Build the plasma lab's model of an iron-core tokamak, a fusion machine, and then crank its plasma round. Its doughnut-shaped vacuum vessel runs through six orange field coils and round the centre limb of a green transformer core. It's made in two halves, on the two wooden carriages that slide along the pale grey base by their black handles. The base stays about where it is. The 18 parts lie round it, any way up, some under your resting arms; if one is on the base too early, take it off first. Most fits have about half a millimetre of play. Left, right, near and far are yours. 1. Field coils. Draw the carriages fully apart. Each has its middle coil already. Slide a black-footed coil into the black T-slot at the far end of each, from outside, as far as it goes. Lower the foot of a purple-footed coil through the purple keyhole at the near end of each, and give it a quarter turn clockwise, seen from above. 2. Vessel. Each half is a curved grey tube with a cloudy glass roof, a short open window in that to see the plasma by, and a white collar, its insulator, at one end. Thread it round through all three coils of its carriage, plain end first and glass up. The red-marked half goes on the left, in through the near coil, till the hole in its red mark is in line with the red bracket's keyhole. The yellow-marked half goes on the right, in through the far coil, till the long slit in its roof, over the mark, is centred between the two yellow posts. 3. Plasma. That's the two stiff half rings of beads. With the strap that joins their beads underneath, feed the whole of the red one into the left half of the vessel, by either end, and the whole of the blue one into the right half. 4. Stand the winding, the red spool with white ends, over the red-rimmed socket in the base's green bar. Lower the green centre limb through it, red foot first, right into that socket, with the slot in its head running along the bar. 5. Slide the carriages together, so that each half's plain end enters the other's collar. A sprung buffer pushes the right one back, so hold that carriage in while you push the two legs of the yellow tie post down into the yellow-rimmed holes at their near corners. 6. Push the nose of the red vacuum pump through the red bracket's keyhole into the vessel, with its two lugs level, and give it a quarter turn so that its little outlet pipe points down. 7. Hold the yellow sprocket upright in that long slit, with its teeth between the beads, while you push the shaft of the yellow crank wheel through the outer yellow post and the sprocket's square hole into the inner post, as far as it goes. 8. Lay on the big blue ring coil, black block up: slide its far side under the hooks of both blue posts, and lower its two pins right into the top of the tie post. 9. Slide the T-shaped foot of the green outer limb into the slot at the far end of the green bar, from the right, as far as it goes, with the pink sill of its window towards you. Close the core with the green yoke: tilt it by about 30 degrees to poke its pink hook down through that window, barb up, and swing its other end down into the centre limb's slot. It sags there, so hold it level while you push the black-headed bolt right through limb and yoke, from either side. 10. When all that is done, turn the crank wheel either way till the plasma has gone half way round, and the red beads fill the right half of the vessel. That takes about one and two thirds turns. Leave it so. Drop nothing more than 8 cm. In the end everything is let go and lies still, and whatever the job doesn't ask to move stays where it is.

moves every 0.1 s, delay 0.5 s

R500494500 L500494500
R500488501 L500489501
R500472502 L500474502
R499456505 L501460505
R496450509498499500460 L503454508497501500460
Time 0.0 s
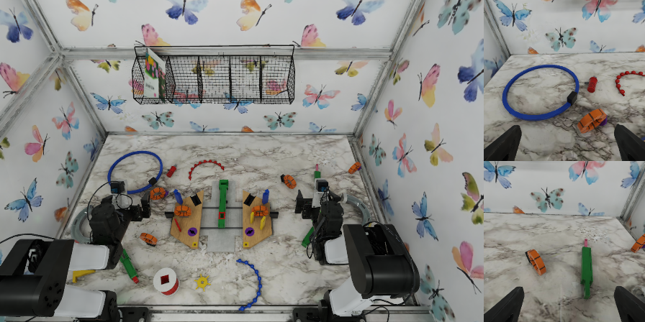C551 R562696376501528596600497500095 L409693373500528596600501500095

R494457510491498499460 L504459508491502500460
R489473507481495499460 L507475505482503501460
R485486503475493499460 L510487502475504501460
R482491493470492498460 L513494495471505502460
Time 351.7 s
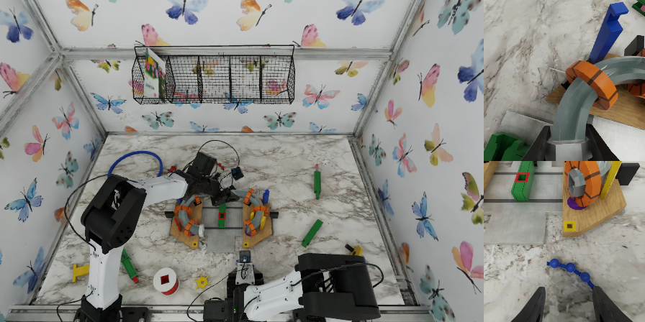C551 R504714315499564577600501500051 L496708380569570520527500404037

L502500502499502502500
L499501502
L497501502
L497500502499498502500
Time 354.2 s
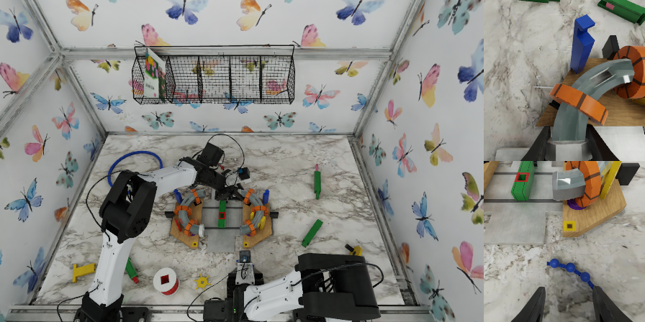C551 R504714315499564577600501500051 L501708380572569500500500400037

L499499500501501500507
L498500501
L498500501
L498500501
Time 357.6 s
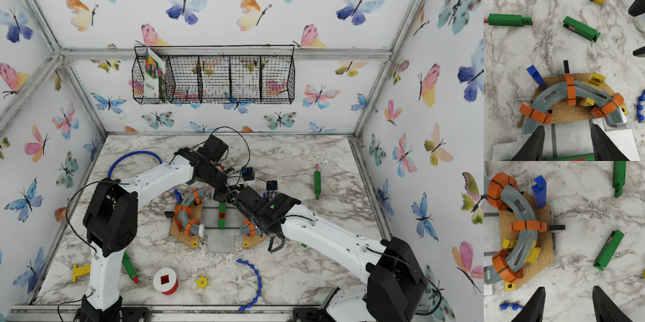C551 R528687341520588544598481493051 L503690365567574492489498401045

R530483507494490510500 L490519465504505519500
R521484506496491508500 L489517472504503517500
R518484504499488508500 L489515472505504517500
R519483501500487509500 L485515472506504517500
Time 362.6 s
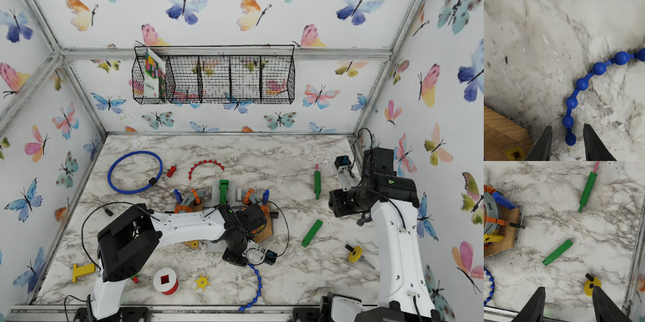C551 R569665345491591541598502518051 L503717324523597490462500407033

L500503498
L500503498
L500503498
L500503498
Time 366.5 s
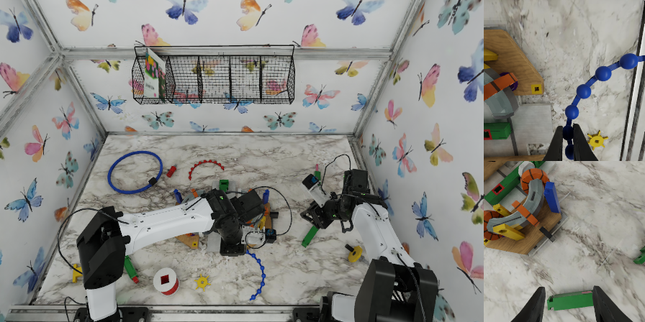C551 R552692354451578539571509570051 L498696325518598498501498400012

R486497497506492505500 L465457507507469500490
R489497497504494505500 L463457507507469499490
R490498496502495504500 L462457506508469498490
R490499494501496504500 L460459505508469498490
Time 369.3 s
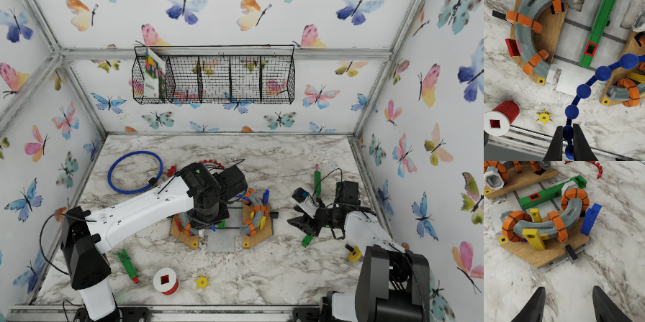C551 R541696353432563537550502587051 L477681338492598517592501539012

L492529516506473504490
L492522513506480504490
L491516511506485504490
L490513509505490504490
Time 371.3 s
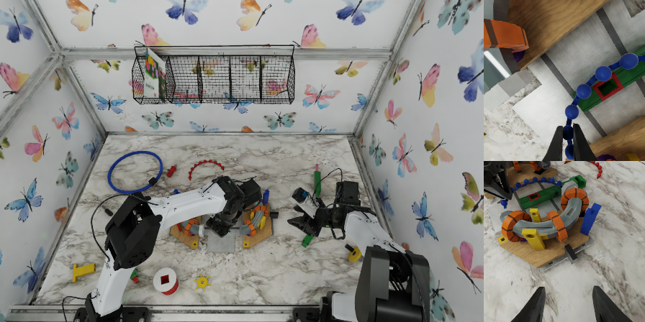C551 R542696353433564538550501587051 L484708346484598512558500581012

L492498501503500505490
L493499500502500504490
L495499499
L496500499
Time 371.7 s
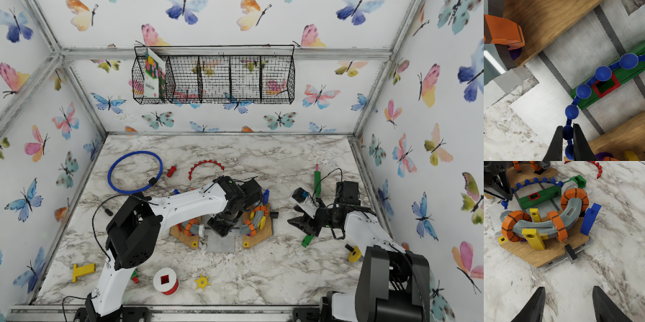C551 R542696353433564538550501587051 L484708346484598512559499581012

L498500499
hold
hold
hold
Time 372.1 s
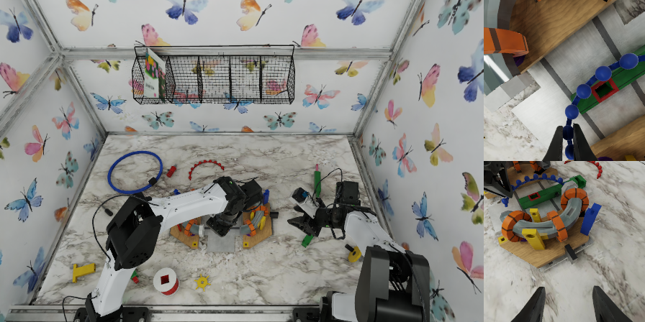C551 R542696353433564538550501587051 L483707347481597515559499581012

hold
L502500499499501500490
L505499499
L508499499
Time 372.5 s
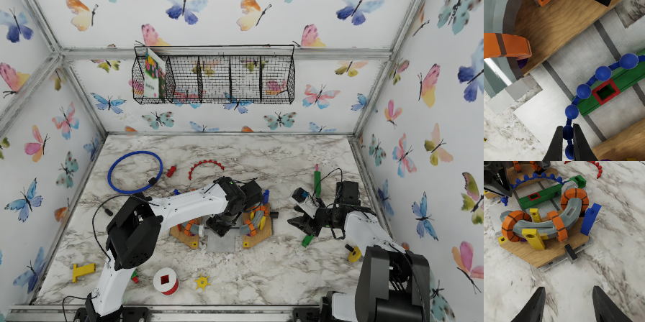C551 R542696353433564538550501587051 L482707347479597515559500581012

L511499500
L510500501
L509501501
L510501501
L510501502
L510501501
L510501501
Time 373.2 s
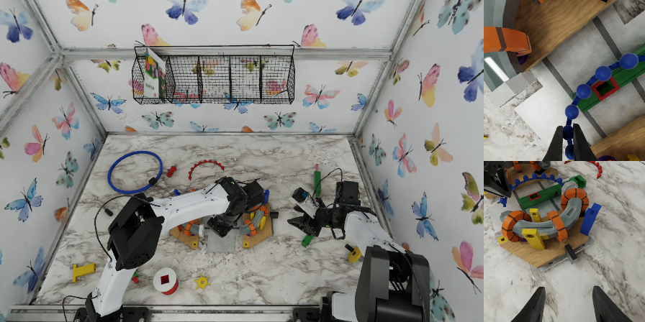C551 R542696353433564538550501587051 L483707346479597515559500580012

L509501501
L505501503499504499490
L501501504499508499490
L498501505499512499490
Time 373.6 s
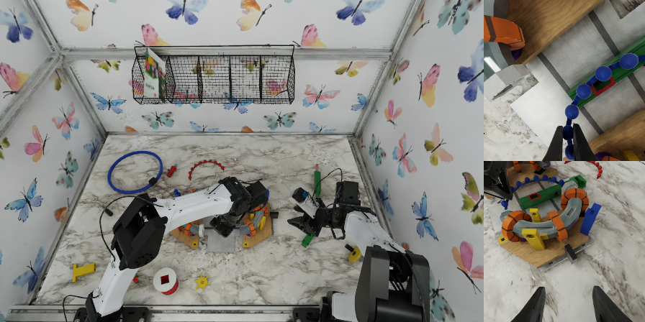C551 R542696353433564538550501587051 L485707346479597515560500580012

L498500506499514499490
L499497506499516498490
L500496507498517497490
L500497507498518497490
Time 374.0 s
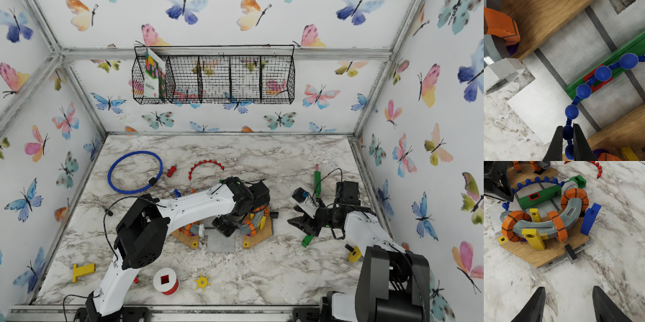C551 R542696353433564538550501587051 L487707346479597515561501579012

L501497506498518496490
L502497506498518496490
L503497506498518496490
L503497507497518496490
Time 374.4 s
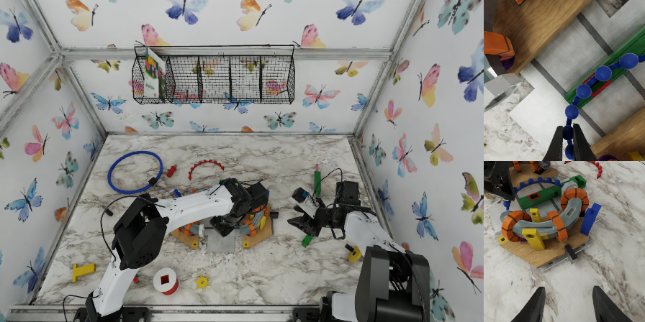C551 R542696353433564538550501587051 L484708348478596519569502572012

L503497507497519497490
L502497507497518497490
L502498506498518497490
L501498506498518496490
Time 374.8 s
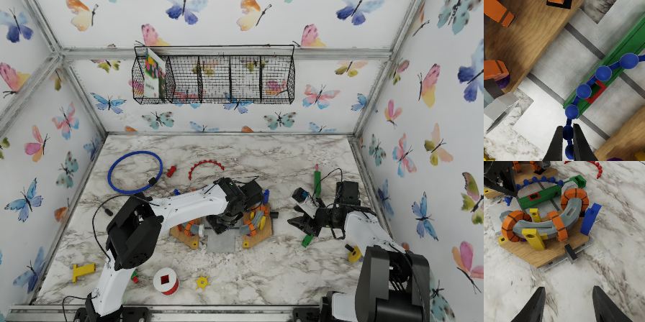C551 R542696353433564538550501587051 L482707350481596521578502562012

L502498507498518496490
L503498505497514497490
L504497502497510497490
L505498500498507497490
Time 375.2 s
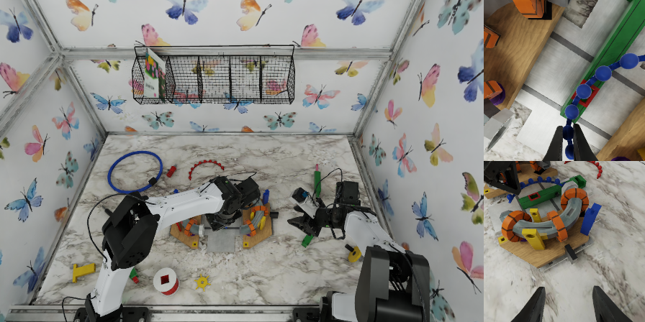C551 R542696353433564538550501587051 L482707352483596523585503552012

L505498499498506496490
L505498499498505496490
L504498499497504496490
L503497499498503497490
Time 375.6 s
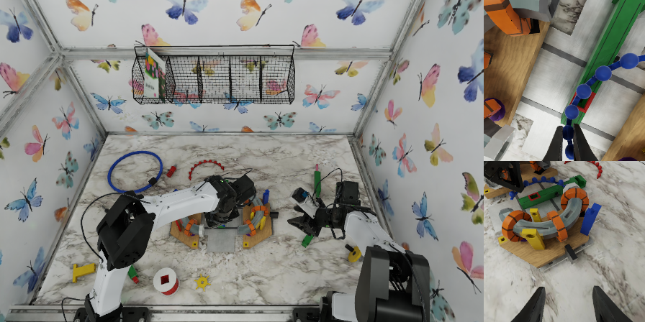C551 R542696353433564538550501587051 L481707354486596525591503541012

L502497499499502498490
L501497499
L501497499
L501497500
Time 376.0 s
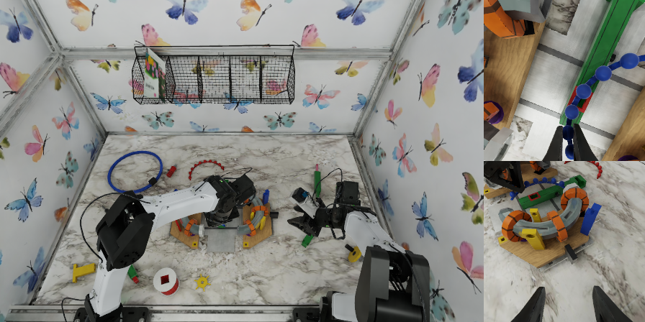C551 R542696353433564538550501587051 L481707354488596525592502538012

L501498500
L501498500
L501498500
L500498500
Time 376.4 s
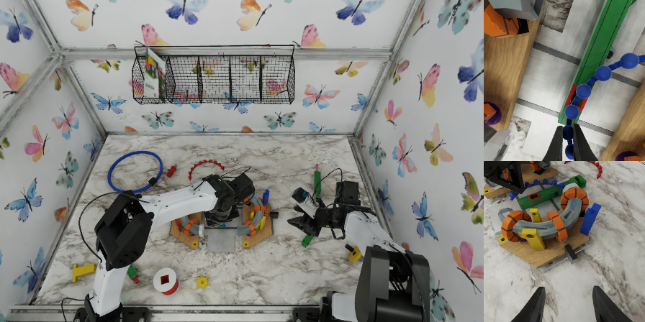C551 R542696353433564538550501587051 L482707354490597523593501536012

L500498500
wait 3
L499498503500504501509
L497498506500508502500
L498498506500509502500
L498498508500512502500
L499499509500514501500
L499500511500516501500
L500501511500517500500
L500501512501518500500
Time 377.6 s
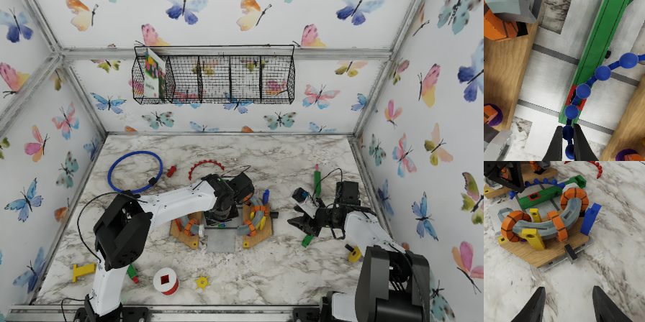C551 R542696353433564538550501587051 L481707355490597523595502532012

L501502512501518500500
L501502513501518500500
L502502513501518500500
L502502513501518500500
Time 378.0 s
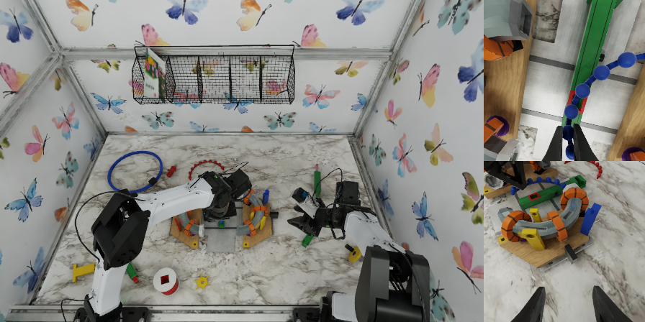C551 R542696353433564538550501587051 L480706357492597524598503519012

L502502513502518500500
L503503513502518500500
L503503513502518499500
L504503513501518499500
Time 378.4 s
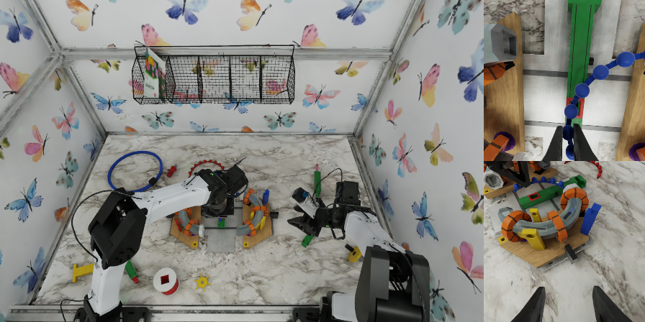C551 R542696353433564538550501587051 L480706360496597524600503503012

L504503513501518499500
L505503513501518500500
L506503514501519500500
L505503512501514500500
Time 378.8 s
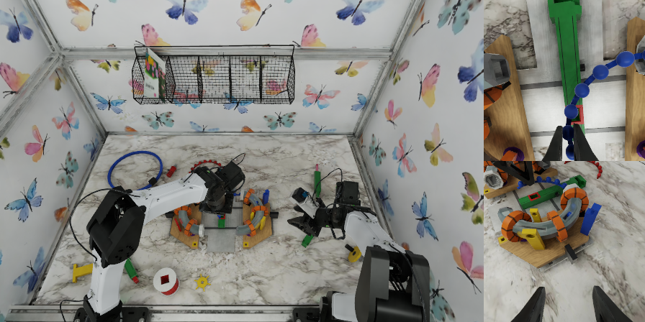C551 R542696353433564538550501587051 L480706363500597525599503488012

L505504510501509500500
L504506507501505500500
L504506507
L503507507
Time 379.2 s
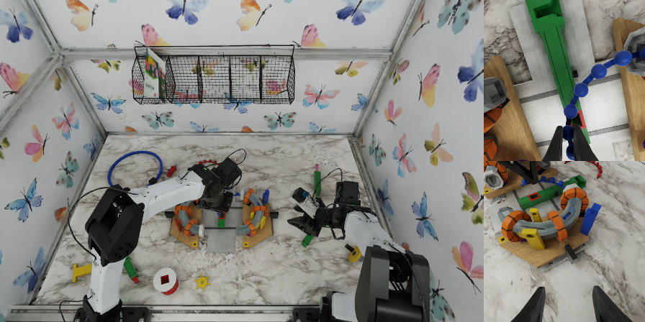C551 R542696353433564538550501587051 L480706365505597525596503472012

L503507506
L502507506
L502506506
L502506505
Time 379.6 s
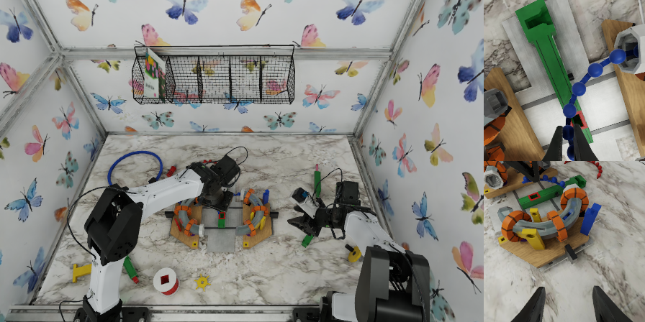C551 R542696353433564538550501587051 L481705366507597524593503464012

L501504504
L501502503
L501500503
L501500503
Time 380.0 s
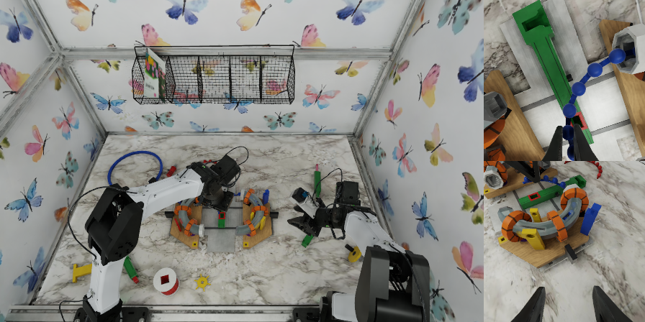C551 R542696353433564538550501587051 L481705367507597524592503462012

L501499503
L501499503
L501499502
L501499502
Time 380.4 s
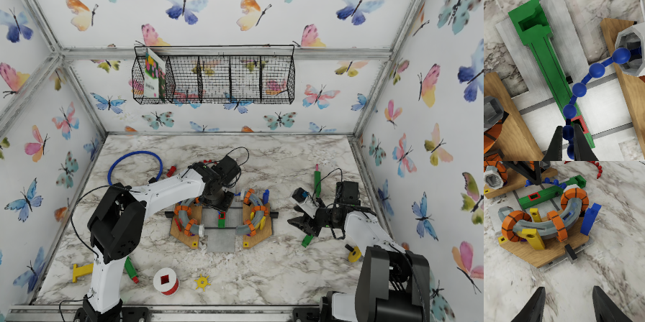C551 R542696353433564538550501587051 L481706367507597523592503461012

L501499502
L501499502
L501499502
L501499502
L501499502
L501499502
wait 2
L502499504501504500500
L503499506501508500500
L504498508501513500500
L506498508501516499500
L507498509500517499500
L508498509500518499500
L509498508500519499500
L509497507500519498500
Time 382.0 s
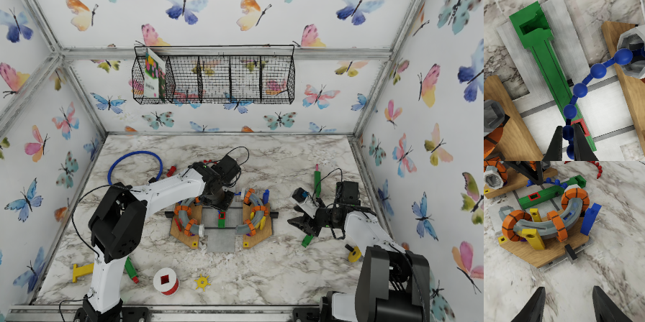C551 R542696353433564538550501587051 L481707368507597524591504459012

L509497507501520498500
L510497507501520498500
L510497506500520499500
L510497505500519499500
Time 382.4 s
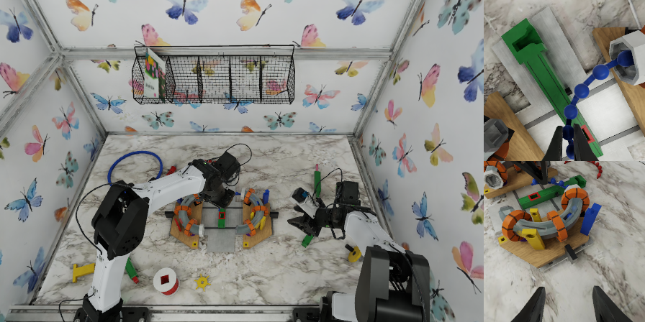C551 R542696353433564538550501587051 L482707371510597523585504447013

L510496505500519499500
L509497503499519498500
L509497503499519498500
L509497502499519499500
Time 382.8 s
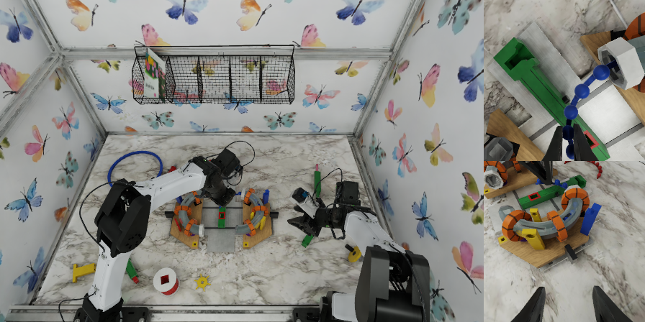C551 R542696353433564538550501587051 L484707374513597521575504434013

L507497501499515499500
L505497499499511499500
L503497498499507498500
L502497497499505498500
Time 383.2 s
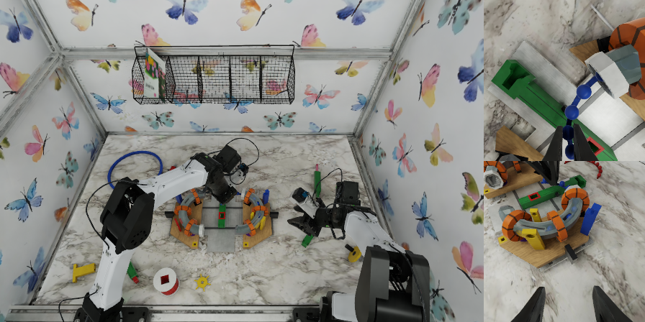C551 R542696353433564538550501587051 L486707376516597520565505424013

L501498497499504498500
L501498497499504498500
L501498497499504499500
L501498497499503499500
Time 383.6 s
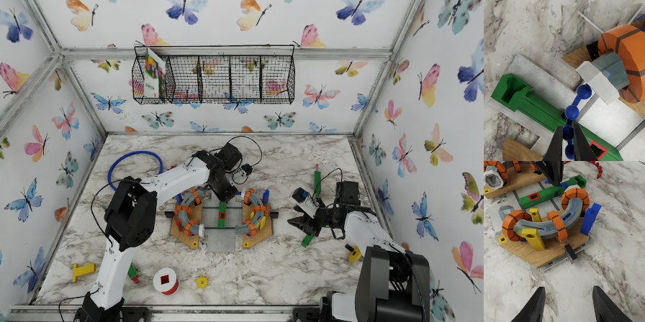C551 R542696353433564538550501587051 L488707377517597519558505418013

L500498497
L500498496
L499499496
L499499497
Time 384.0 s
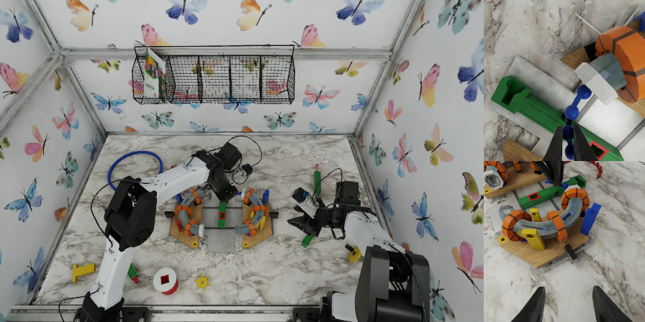C551 R542696353433564538550501587051 L488707377519597518556505417013

L499499497
L499499497
L499499497
L499499497
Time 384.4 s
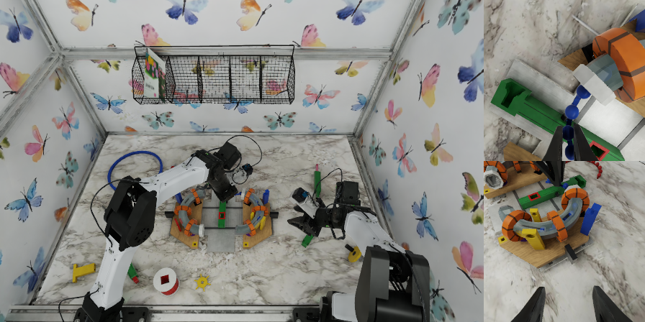C551 R542696353433564538550501587051 L488707377520596518554504416013

L499499497
L499499497
L499499497
L499499498
L499499498
L499499498
L499499499
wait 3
L502499501500504501500
L505499502500509501500
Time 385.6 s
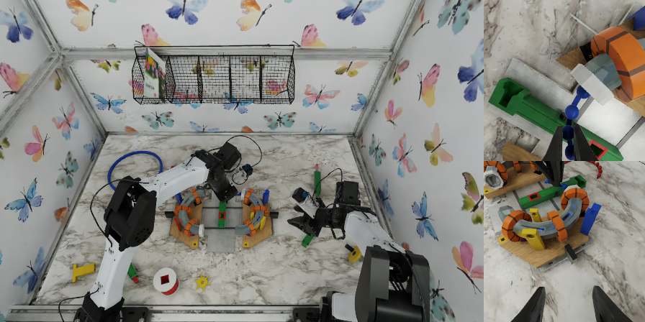C551 R542696353433564538550501587051 L488707377520597517554503416013

L508499504500514500500
L510501505500517500500
L512505506499519500500
L515505506500520499500
L517504506500521498500
L518504506501522497500
L521504507501522496500
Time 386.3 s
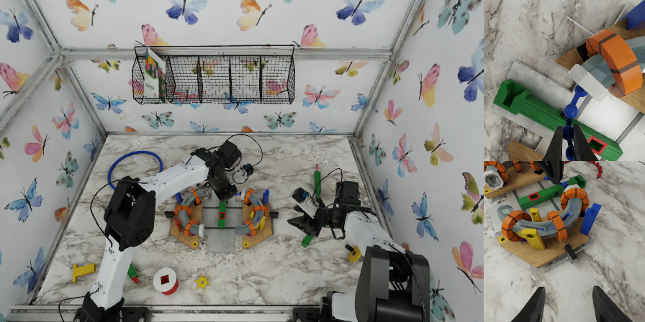C551 R542696353433564538550501587051 L488705377520597516549504413013

L523504507501522496500
L521504506501517495500
L518504505501512495500
L516504505501508494500
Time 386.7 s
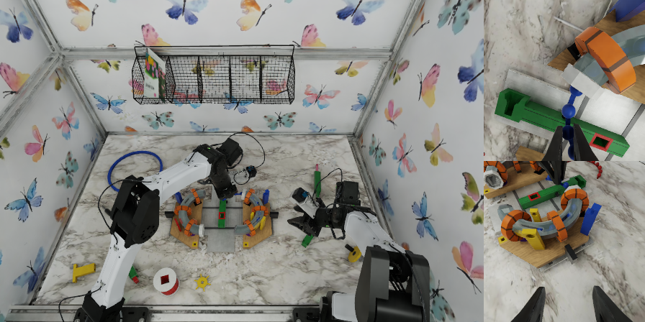C551 R542696353433564538550501587051 L489705378519598511534504406013

L515504505501507495500
L515504505501506495500
L515504505500505495500
L514504505500503495500
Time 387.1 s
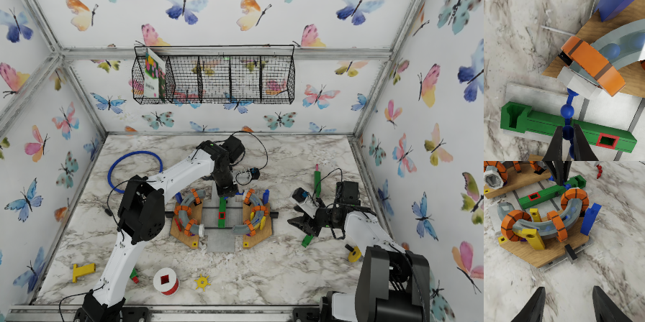C551 R542696353433564538550501587051 L491705379520598508521504402013

L513503504501502495500
L511503504501501496500
L507503504501500497500
L505503503
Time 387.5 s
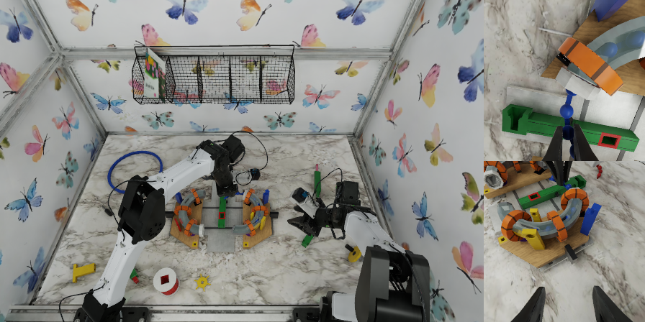C551 R542696353433564538550501587051 L491705379520598507518504402013

L504502502
L501501502
hold
hold
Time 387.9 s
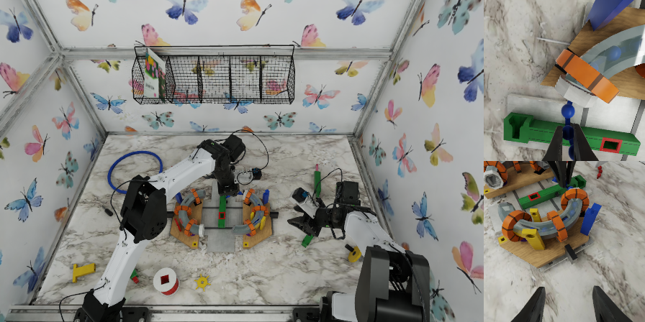C551 R542696353433564538550501587051 L493706379524597506515503401013

hold
L498501500
L498501500
L498501500
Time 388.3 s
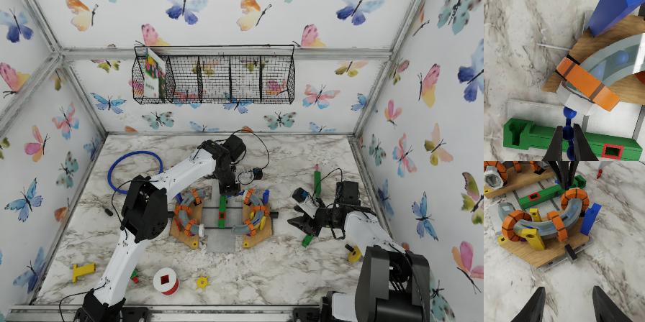C551 R542696353433564538550501587051 L495706380526596506514503401013

L498501500
L498501500
L498501500
L498501500
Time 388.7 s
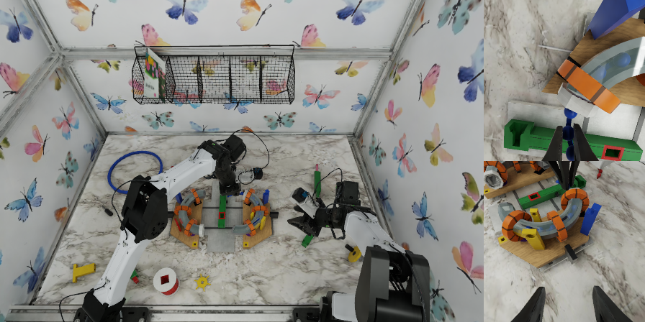C551 R542696353433564538550501587051 L495706380526596506515503401013

L498501500
L497501500
L497501500
L500501500500503501500
L502501501500507501500
L504501501500511501500
L505500500500513501500
L503499500500510500500
L501498500500507500500
L499498500500504500500
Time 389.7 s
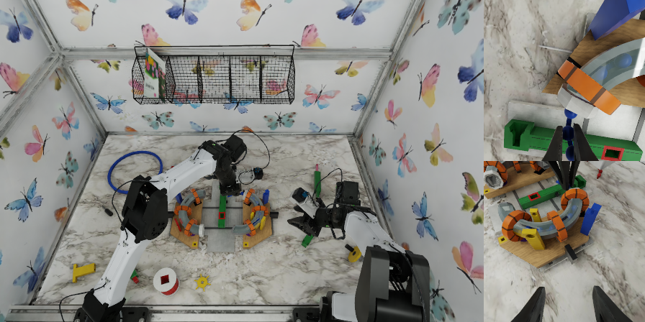C551 R542696353433564538550501587051 L495706380526596507515503401013

L498498499
L498498500
L498498500
L498498499
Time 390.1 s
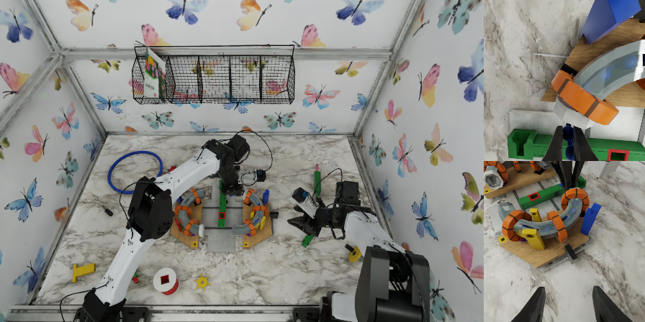C551 R542696353433564538550501587051 L497707380525597505505504400013

L497499499
L497499499
L498499499
L498499498
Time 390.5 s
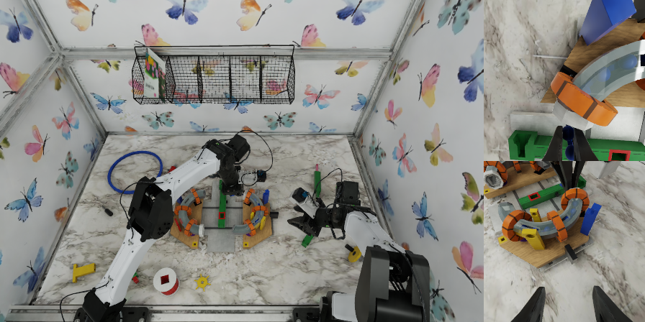C551 R542696353433564538550501587051 L498706380526597505504504400013

L499499498
L499500498
L499500498
L498501498
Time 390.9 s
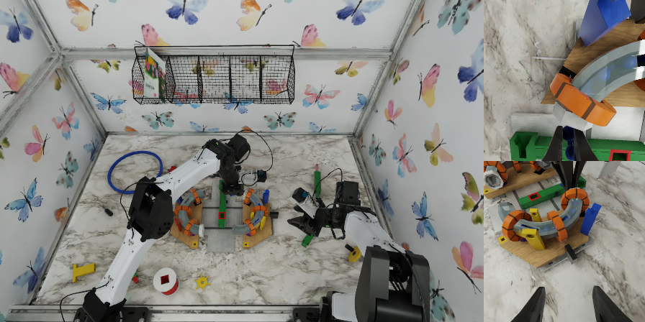C551 R542696353433564538550501587051 L498706380526596505502504400013

L499501498
L499501498
L499501498
L498501498
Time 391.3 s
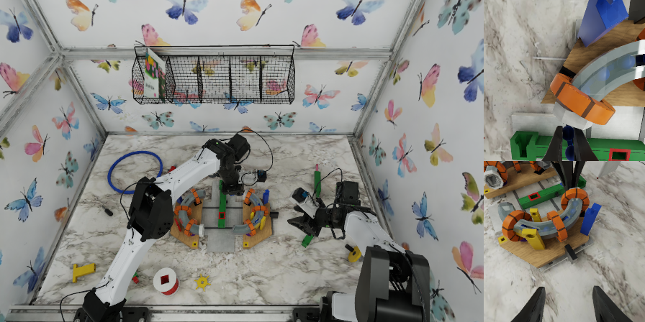C551 R542696353433564538550501587051 L498706380526596505502504400013

L498501498
L499501498
L499501498
L499501498
L499501498
L499501498
L499500499499500500522
L499500500500500500522
L500500500500500500513
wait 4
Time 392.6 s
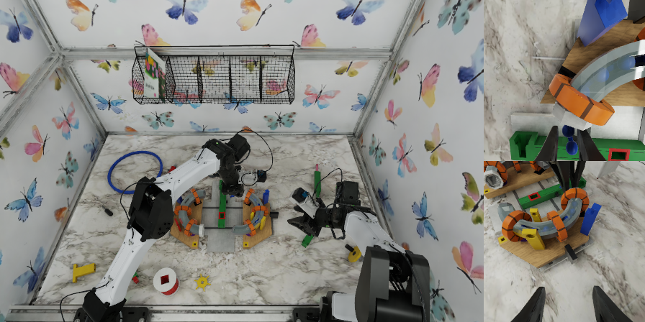C551 R542696353433564538550501587051 L498706380526596504502504400027

hold
L500497500
L499496500
L498491500
L497485500
L495477500501499500500
L494470501501498499500
L493471502500493498500
L492472503500488497500
L491478504498481496500
